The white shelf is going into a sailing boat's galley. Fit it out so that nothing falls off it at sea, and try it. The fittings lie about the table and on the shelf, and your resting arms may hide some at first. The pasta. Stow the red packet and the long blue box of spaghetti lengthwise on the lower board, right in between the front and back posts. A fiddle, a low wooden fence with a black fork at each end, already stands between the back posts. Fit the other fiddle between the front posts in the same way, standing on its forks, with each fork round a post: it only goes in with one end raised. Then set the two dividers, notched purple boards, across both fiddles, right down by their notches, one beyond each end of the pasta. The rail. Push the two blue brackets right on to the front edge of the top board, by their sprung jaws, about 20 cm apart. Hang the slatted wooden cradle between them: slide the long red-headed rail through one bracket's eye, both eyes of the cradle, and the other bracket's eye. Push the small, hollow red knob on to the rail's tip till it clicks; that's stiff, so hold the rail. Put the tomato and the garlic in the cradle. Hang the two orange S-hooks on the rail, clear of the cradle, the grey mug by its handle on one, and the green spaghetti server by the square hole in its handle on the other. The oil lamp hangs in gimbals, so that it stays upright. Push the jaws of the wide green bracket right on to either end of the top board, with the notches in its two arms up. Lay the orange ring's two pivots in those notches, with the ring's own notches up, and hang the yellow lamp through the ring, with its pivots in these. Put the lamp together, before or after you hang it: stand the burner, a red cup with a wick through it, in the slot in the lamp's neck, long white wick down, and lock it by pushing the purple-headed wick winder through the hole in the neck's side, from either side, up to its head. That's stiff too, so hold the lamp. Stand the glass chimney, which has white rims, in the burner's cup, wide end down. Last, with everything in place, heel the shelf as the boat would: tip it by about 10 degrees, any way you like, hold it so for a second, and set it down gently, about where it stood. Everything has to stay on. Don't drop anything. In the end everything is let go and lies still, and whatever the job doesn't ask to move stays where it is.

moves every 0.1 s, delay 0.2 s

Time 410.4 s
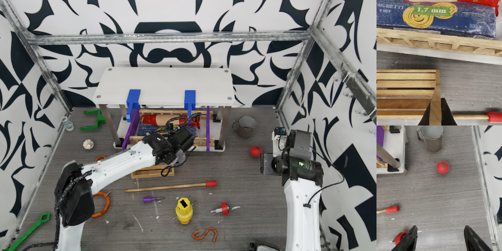C550 R568667349505582557600499492061 L481689370495583556600501507008

L501513504
L501513504
L502514504
L501511504
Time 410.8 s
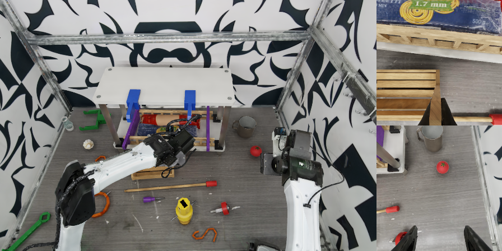C550 R568667349505582557600499492061 L481692370495583556600502507008

L501508504
L501505504
L501504504
L500505504
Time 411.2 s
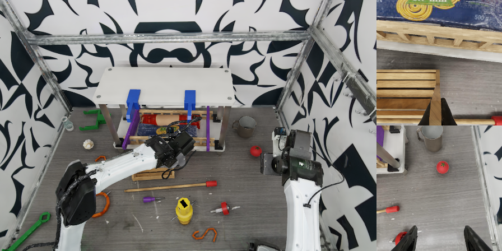C550 R568667349505582557600499492061 L481693370495583556600501507008

L500505503
L500505503
L500505503
L500505503
L500505503
L500505503
L500505503
L500504503
L500503503
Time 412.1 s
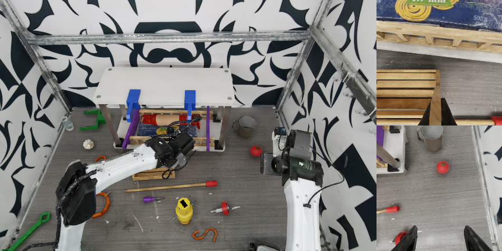C550 R568667349505582557600499492061 L481694370495583556600501507008

L499503502
L499503502
L499503502
L499503502
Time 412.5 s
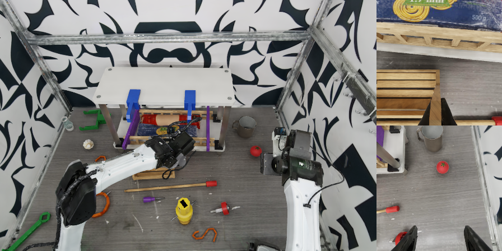C550 R568667349505582557600499492061 L482694371495583556600502505008

L499503502
L499503502
L499503502
L499503502
L499503502
L499503501500499499530
L499503501500499499530
L499502500500499499521
L501498499
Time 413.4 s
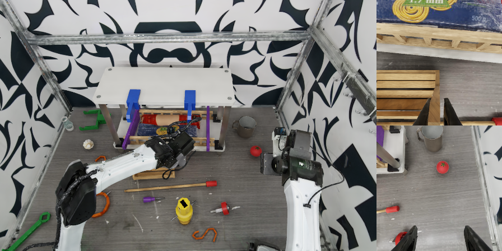C550 R568667349505582557600499492061 L481695371495582557600502506036

L502498498
L501498497
L501498497
L501498497
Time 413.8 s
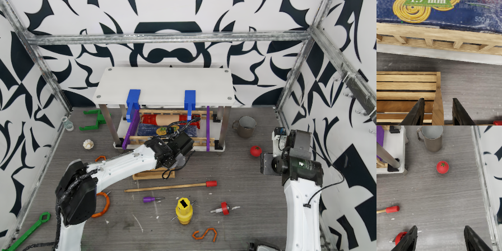C550 R568667349505582557600499492061 L481695372496582557600501506036

L501497497
L501497497
L501497497
L501497497
L501497497
L501497497
L501497497
L500497498
L501497500
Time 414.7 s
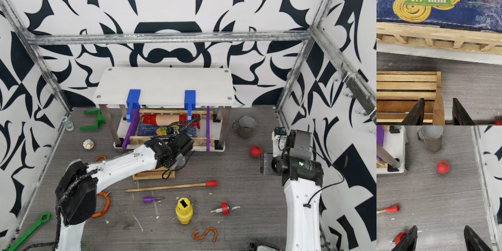C550 R568667349505582557600499492061 L481695371495582557600501506036

L501496501
L502496501
L502496501
R501511511499504500505 L502484495
R501521522499507500505 L503472489
R503529529499510500500 L503463486
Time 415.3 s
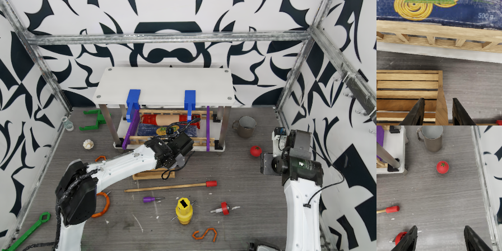C550 R569667349505582558600499492063 L480695371494583556600503506036

R505532533499512500505 L502457481
R508528536501514499505 L498453478
R509525537502515499500 L494453478
R509526537503515499506 L486455475504498499500
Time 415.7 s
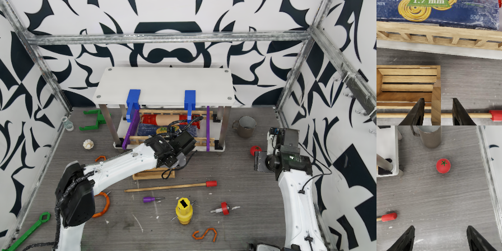C550 R568678357507585553599501485070 L482688367495584555600503506036

R509527537503515499505 L479459471504498500500
R508526535503515498500 L474464469505498501500
R507526535502514498505 L466471470504498501500
R507525535502514498505 L461477472504497502500
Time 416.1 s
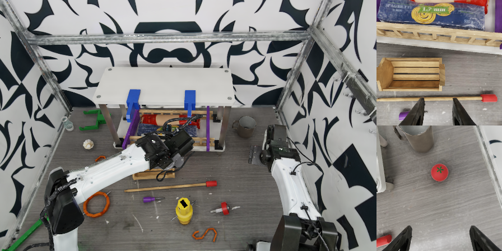C550 R569688367513585551596501473075 L479677359497582556600500505036

R508525535502514498500 L458480474504497502500
R507513529504511498500 L470484482504498501500
R507509531505511498505 L469488485504498501500
R507510534505512498505 L464492487503498501500
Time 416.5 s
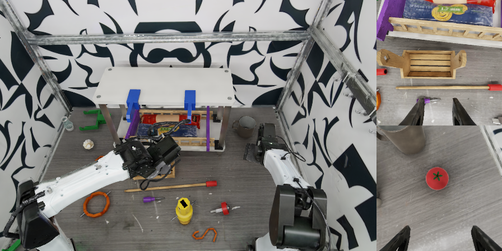C550 R570699374518587546593500463080 L468671351495582558600501507036

R506518538504513498500 L456494485503499502500
R505515528503510498500 L467491491504499501500
R504505517503507497500 L465491495504499500500
R504495511504505497500 L462496497503500501500
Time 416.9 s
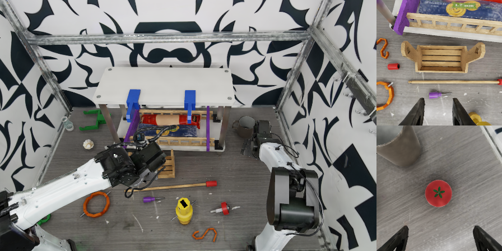C550 R571706382521587544589501455084 L457669345495581558600501508036

R503492510504504497500 L454501495
R503493509503503497500 L467498497
R502494508502502497500 L470497498
R502494508502502497500 L469501499
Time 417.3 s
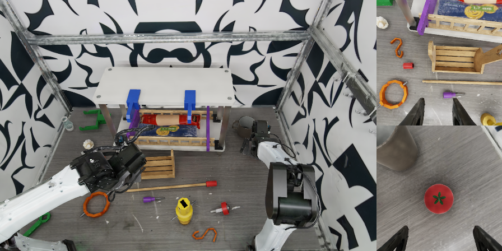C550 R571706383523586545588501453084 L444669344492580560599502511036

R502495507502502497500 L461504498
R502496506501502497500 L472501498500503500500
R502496506501502497500 L474499500500504500500
R502497506501502497500 L472502502500505500500
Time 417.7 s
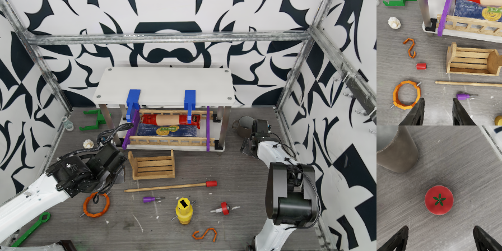C550 R571706383523586546588502453084 L432669343491580560599502513036

R501497506501502497500 L462504501499504500500
R501497505501502497500 L474501500500505500500
R501497505501501498500 L477498502501506499500
R502497505 L475500504500507500500
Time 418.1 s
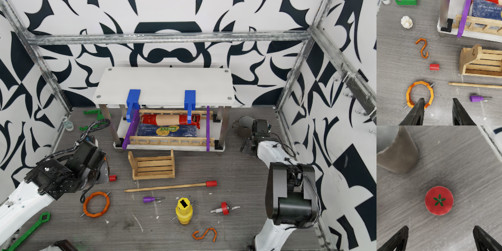C550 R571705384523586546588501452084 L419669343489581558599502515036

R502498505 L465502505500506500500
R502498505501502498500 L476499504501507499500
R502498505501501498500 L479497505502508499500
R502498505501502498500 L477497506502509499500
